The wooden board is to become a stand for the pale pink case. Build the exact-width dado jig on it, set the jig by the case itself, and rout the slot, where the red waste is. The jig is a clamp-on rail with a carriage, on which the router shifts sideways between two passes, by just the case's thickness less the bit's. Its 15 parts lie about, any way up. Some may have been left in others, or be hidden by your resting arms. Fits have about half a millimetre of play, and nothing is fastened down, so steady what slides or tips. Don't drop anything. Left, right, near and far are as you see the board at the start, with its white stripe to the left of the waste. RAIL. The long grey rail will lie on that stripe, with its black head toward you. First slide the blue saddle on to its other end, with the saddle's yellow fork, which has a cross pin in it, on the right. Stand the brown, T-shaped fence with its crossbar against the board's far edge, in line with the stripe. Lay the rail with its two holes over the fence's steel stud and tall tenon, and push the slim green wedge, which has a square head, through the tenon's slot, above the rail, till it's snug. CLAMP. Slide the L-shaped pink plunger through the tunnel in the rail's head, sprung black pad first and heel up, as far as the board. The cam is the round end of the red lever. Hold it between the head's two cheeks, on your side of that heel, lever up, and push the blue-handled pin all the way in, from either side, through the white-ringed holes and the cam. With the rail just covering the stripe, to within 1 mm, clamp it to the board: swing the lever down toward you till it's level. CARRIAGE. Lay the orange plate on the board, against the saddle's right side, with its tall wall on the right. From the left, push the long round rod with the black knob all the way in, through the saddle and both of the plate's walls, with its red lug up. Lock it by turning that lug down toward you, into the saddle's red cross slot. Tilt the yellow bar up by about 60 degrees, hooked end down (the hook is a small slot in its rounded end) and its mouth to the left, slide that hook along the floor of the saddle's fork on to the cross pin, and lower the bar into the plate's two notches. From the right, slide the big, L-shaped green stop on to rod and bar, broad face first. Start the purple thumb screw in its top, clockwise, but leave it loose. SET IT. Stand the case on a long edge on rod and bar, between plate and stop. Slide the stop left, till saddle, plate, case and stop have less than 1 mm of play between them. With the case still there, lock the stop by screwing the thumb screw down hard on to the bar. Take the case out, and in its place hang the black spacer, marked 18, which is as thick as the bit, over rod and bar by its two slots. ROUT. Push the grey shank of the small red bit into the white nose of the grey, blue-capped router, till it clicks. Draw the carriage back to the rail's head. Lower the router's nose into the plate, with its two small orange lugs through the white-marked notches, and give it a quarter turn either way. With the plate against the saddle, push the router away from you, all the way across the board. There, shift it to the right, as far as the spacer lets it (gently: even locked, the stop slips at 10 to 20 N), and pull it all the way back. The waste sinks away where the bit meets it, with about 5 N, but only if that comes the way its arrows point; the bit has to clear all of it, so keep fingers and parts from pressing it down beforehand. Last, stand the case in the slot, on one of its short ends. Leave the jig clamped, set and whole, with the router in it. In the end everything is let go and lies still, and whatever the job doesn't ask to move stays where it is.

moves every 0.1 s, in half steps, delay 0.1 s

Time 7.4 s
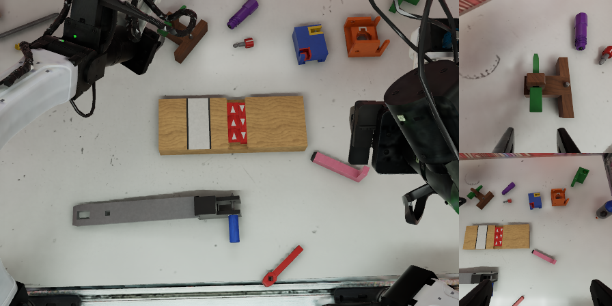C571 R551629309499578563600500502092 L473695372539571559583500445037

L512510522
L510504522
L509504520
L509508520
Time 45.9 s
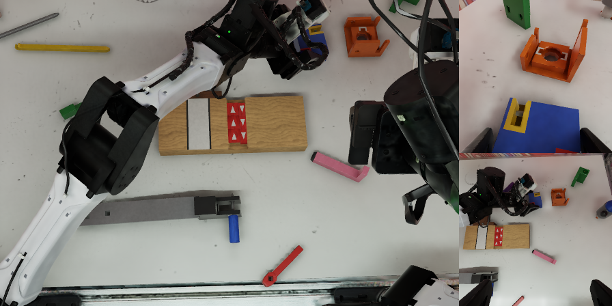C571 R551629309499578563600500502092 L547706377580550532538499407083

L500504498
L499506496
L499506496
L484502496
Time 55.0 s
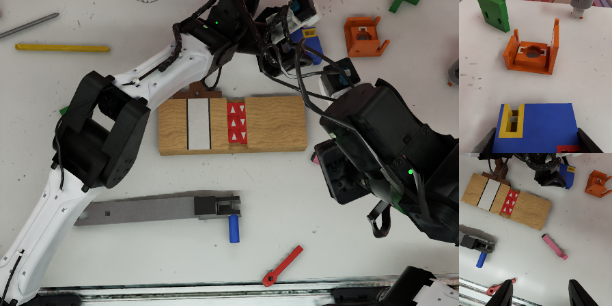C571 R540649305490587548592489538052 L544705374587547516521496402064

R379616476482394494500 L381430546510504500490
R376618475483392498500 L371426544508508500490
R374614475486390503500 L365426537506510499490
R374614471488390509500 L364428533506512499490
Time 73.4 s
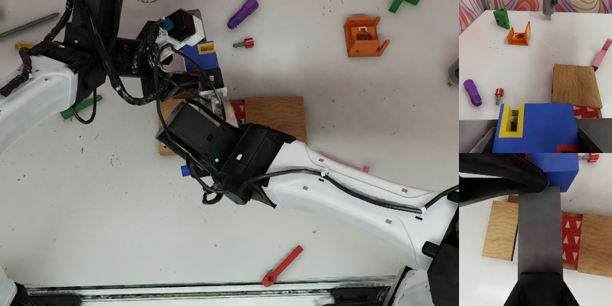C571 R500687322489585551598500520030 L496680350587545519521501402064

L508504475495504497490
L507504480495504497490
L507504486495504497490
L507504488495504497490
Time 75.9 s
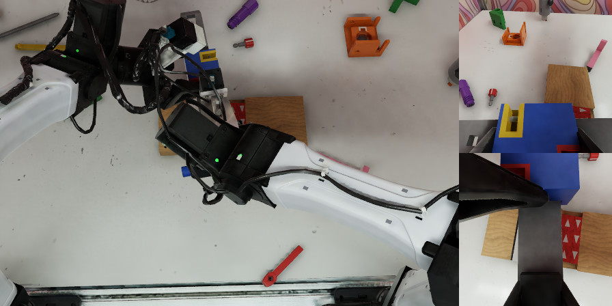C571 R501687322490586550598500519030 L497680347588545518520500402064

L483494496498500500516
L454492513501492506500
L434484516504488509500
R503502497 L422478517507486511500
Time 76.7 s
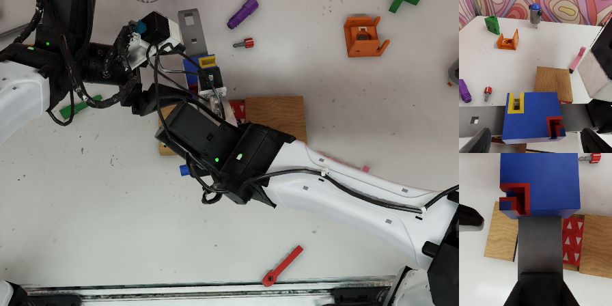C571 R500687322489585551598501520030 L489673343589543513517494402080

R503502497 L388632546492458560500
R503502497 L401664543494466553500
R499494486500504498490 L426640533498476542500
R492484475498506499490 L444606530502482533500
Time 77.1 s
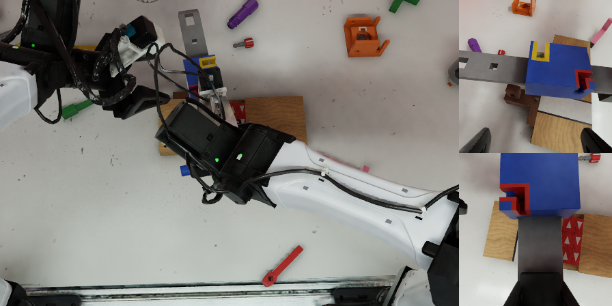C571 R500687322489586551598501520030 L479686345579558520530491405080

R487486462498514499490 L455554534509484527500
R476488452498518500490 L460528539513486521500
R475508447500522500490 L461530534512486522500
R482532445497526497490 L460530530509486520500
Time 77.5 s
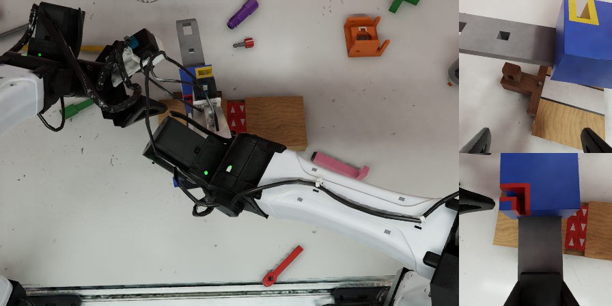C571 R497685315490587549599502517030 L477692345576562520532491406080

R491544457499524494490 L465530525507488519500
R497544470499522496490 L471528517502490518500
R501530487503518497490 L482524511501494514500
R506522499506512499490 L489518505499496511500
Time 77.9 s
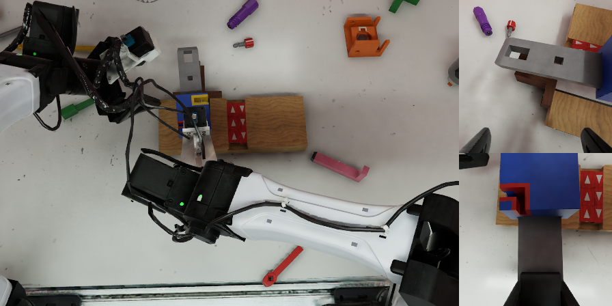C571 R494692307495589546600501509030 L473694348572565526536497407080

R507520502507508496490 L492510502499496504500
R507524502507506496490 L498504500
R509520502505504495490
R508518500504504493490
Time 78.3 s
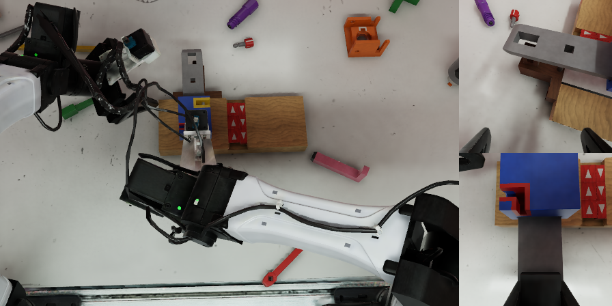C571 R494693307495588547600503505030 L472696349569568527538499407080

R511514501504502493490
R509512502504502493490
R509510502504502493490
R511510501504502493490
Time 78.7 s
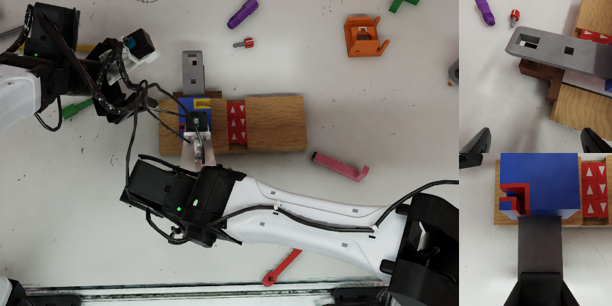C571 R493694307495588547600503505030 L472696349569568527538499407080

R510510500504502493490
R508508500
R506504501
R504502501
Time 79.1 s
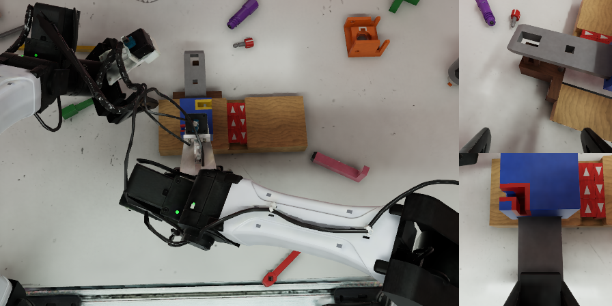C571 R494695307497587549600501505030 L472696349569568527538498408080

R504500499
hold
hold
hold
R501504496
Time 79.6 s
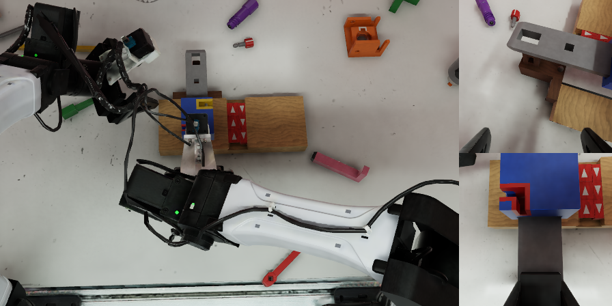C571 R494695307498587549600500504030 L472696349569567527538498408080

R501510494500500500490
R499508494
R498506499
R494500501
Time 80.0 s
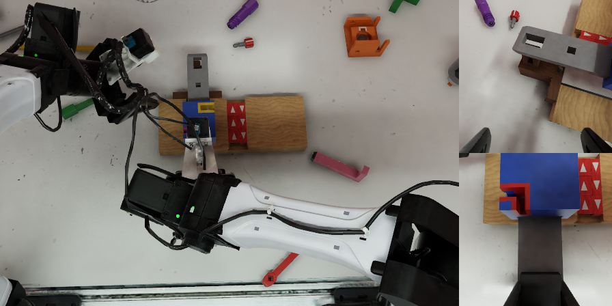C571 R495696306499587549600499504030 L472696349569567527538498408080

R495500503
R495500503
R495500503
R495498503
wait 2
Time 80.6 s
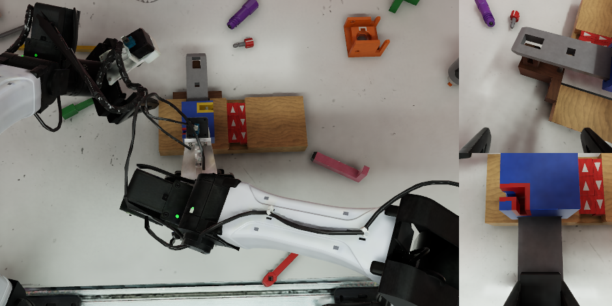C571 R495696306498587549600500504030 L472696349569567527538498408080

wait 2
R500502500
R500506500
R500512502
R500516502
R500518500
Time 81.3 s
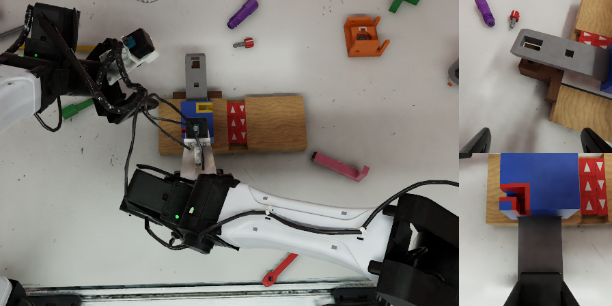C571 R494697307498587549600500504030 L472696349569567527538498408080

R500518502
R500512500
R500508498
hold
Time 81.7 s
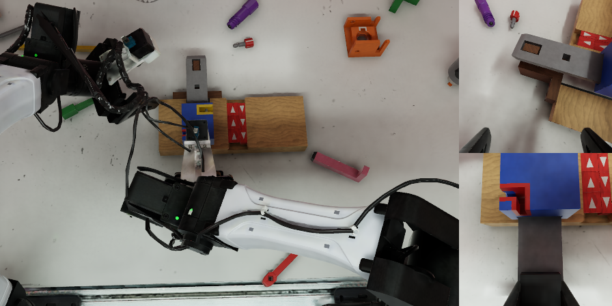C571 R494700307498587550600500504030 L472696349569567527538498408080

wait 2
R502508500
R502514500
R500518500
R500520498
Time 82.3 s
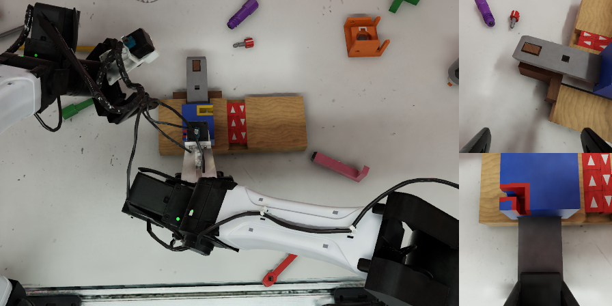C571 R495701307498587550600500504030 L472696349569567527538498408080

R500516498
R500516498
R500516500
R500520500
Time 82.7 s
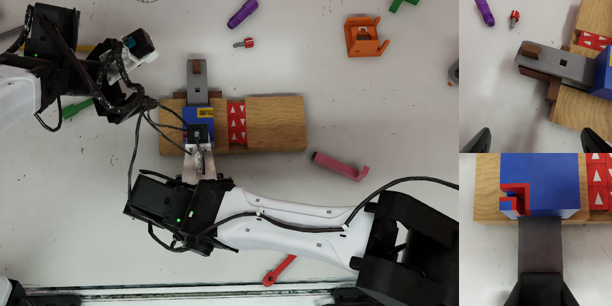C571 R495703307498587550600500504030 L472696349569567527538498408080

R500516500
R498508499
R498504499
hold
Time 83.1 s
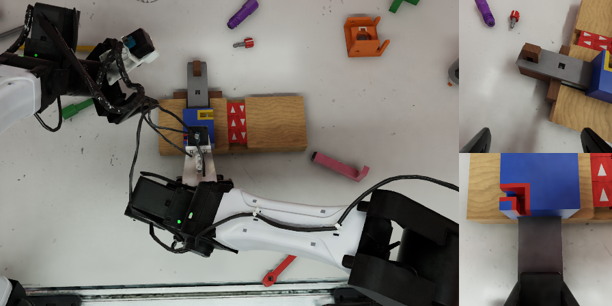C571 R495705307498587550600500504030 L472696349569567527538498408080

hold
R498502499500500500517 L476502494499498502460
R500502498500500500517 L452506487499496504460
R500488492500500500516 L425508479499492506475
R503476479 L411504474501492506495
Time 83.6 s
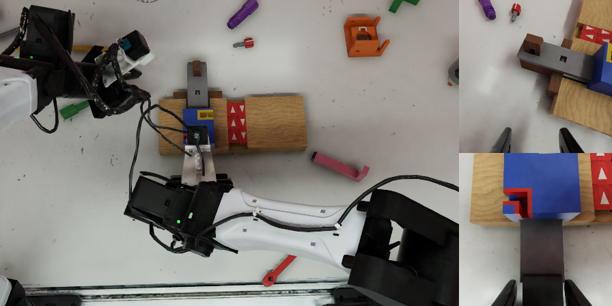C571 R494705308498586551600500504045 L468698348568568527540497408040

R504476476 L436494481503496503500
R504462472 L439492480503498503500
R503450470 L436496475503500503500
R503440468 L428500468500498502500
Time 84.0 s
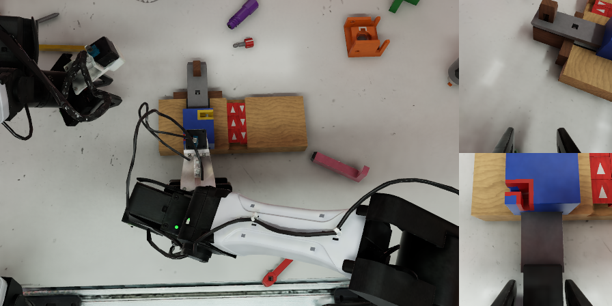C571 R494704305499586551600499504046 L456699346565570531545498411037

R502448475 L418502469500496502500
R506464484 L422502468500498502500
R510478489 L426500467500498502500
R508484490 L448498472
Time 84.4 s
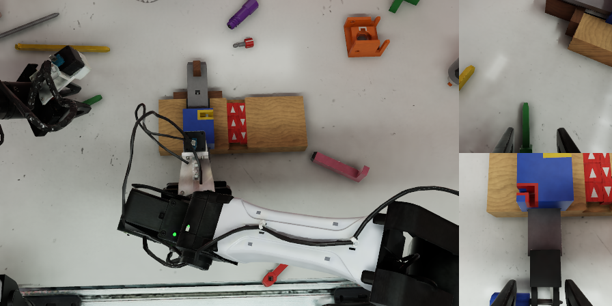C571 R494699303498586551600500504046 L442700342562571535550498414037

R504482491 L458496473500502500500
R504482493 L467496475
R501482494 L467496475500502498500
R499486494 L470496479
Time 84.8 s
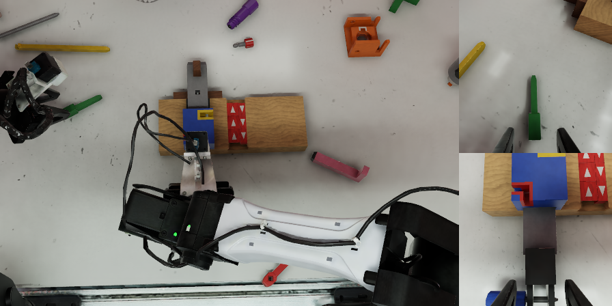C571 R495698303499586551600499503046 L434701340560571536552499415037

R497494495 L478496479500502498500
R499502494 L483496481
R499504496 L486496483499502496500
R499504496 L487496482
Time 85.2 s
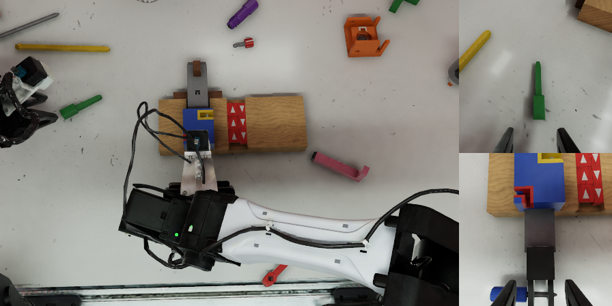C571 R495696302498586551600500503046 L430701339559571537553500415037

R497504497 L487496482499500496500
R498504499 L488498484
L492498485
L499496488
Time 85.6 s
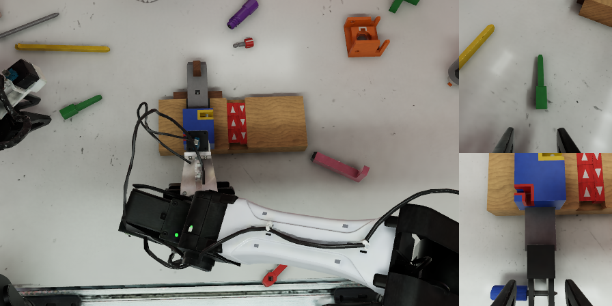C571 R495697302498586550600500504046 L427701338559571538554500416037

L503496489
L503496489
L503496489
L503496489
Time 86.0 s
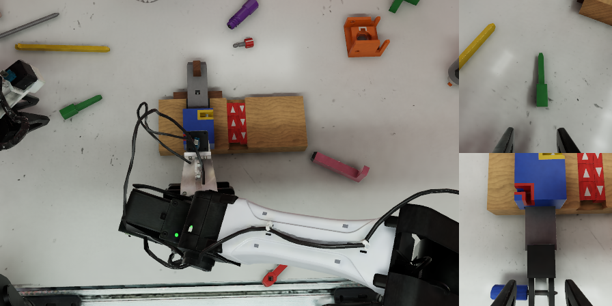C571 R495697302498587550600500504046 L426701338559571538553501415037

L502496491
L502496493
L501496498
hold
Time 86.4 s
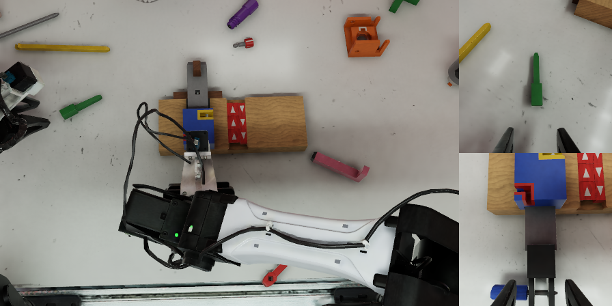C571 R495697302498587550600500504046 L427701336561571537553498415037

hold
hold
hold
hold
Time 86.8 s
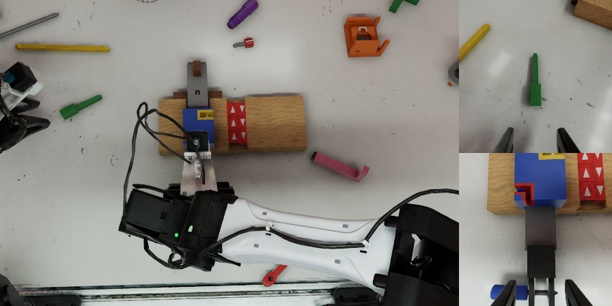C571 R495697302498587550600500504046 L427701336561570537553498415037

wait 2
L512512507
L524522513
L531534517
L533538519
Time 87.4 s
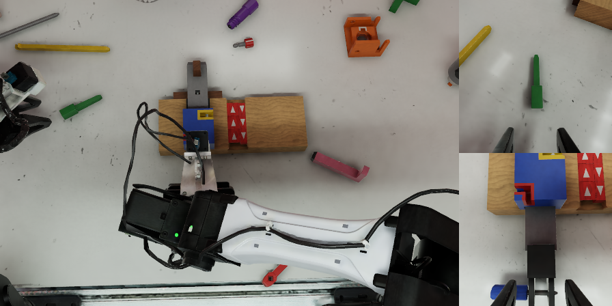C571 R495697302498587550600500504046 L428701337561570537552500415037

L525542519
L512536516
L507536513
L507534513
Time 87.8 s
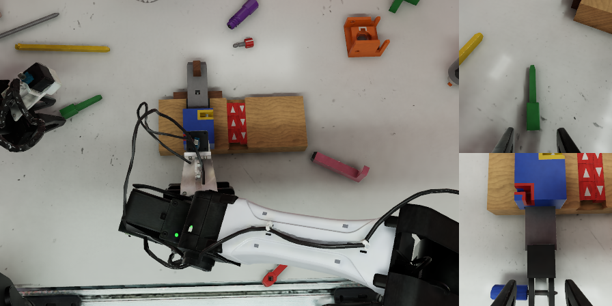C571 R495697302498587550600500504046 L433704339562569538552500414037

L511536510
L512538507494498501500
L510536508495498503500
L508538508495498503500
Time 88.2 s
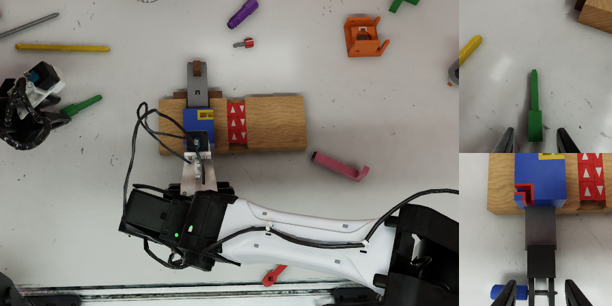C571 R495697302498587550600500504046 L434706340562568538552501414037

L506534507495496503500
L503530503493496504500
L498526500493496504500
L498526500493496504500
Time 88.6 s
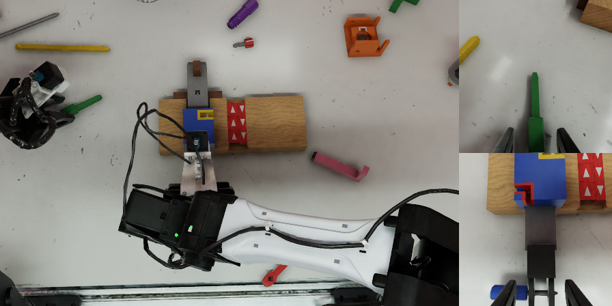C571 R495697302498587550600500504046 L435707341562568538551501414037

L498526500493496504500
L498524500493496504500
L498520500495498503500
L498512500
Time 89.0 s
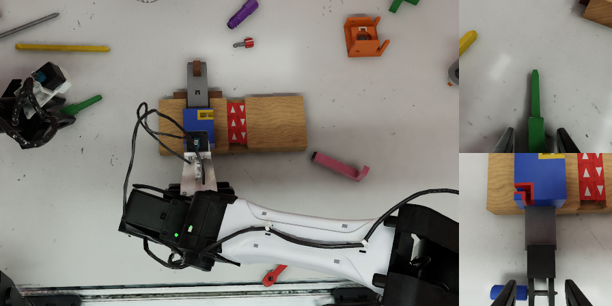C571 R495697302498587550600500504046 L435709341562570537552499415037

L498506500
hold
hold
hold
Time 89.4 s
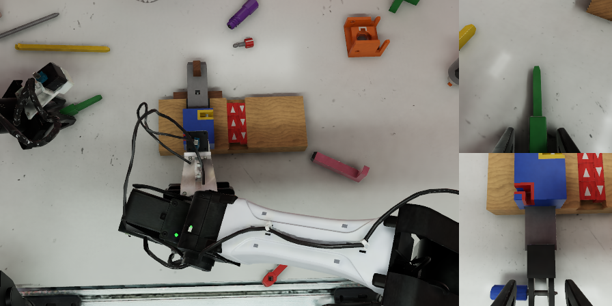C571 R495697302498587550600500504046 L435710341561570537553499415037

hold
L501500498500500498464
L501500498500500500464
L501500498500500500485
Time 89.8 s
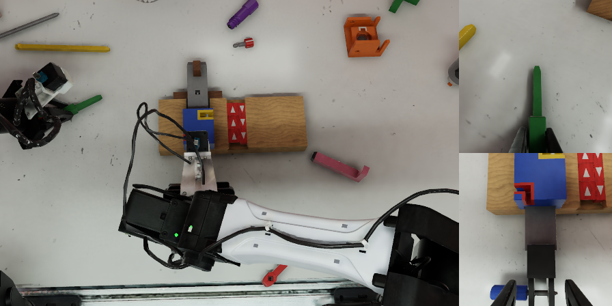C571 R495697302498587550600500504046 L435710341561570537553499415014

L502500500500500500488
L501500498500500498488
L501500498500500498488
hold
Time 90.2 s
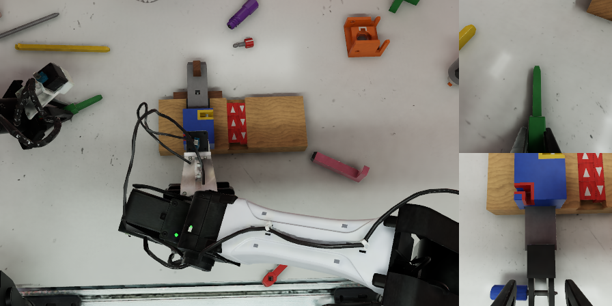C571 R495697302498587550600500504046 L435710341561570537553500415013

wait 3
L500488498
L500476498
L516448506500504500490
L530422515500510500490
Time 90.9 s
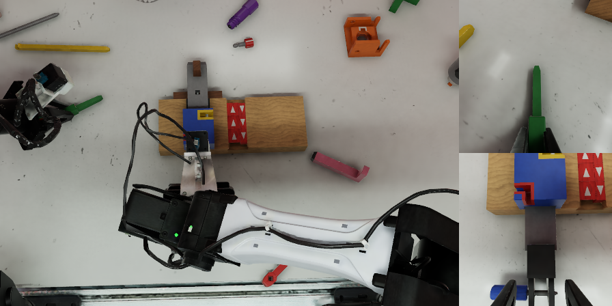C571 R495697302498587550600500504046 L436710341561570536553498415013

L570414542504530501490
L602420563507548502490
L628452567504560501490
L639488554498566500490
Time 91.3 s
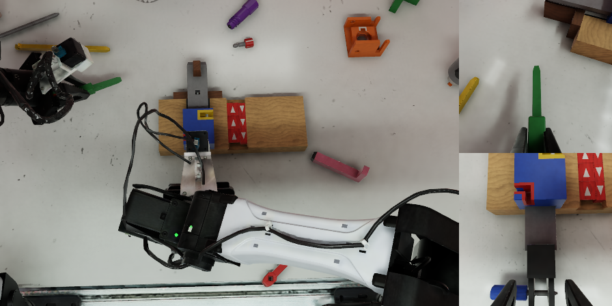C571 R495697302498587550600500504046 L448699349566570528538501407013

L621508532494556499490
L604504522496544499490
L575492510500526498490
L558486508501516498490
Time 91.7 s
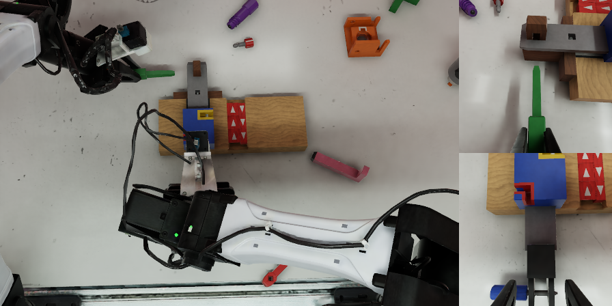C571 R495697302498587550600500504046 L469701356570571506510498401013

L531486507501508498490
L515488509
L506488509
L504488509
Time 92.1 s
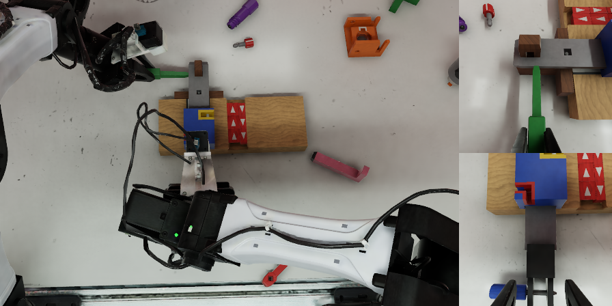C571 R495697302498587550600500504046 L473701356570571503506498400013

L504488509
L503488512
L502488510
L503492505
